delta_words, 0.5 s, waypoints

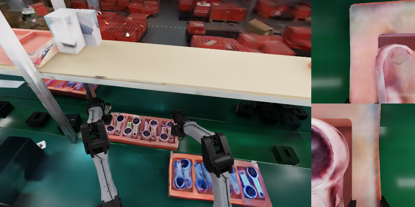R 176 849 561, 4 91 42, 99 1 -12, 23. L -305 848 636, 6 93 36, 99 -2 -13, 23. Camera 871, 2 71 70, 100 -3 0

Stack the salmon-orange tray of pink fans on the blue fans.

R right 2 up 62 near 2 tipright 1 close 23 L up 44 near 4 tipnear 1 close 23
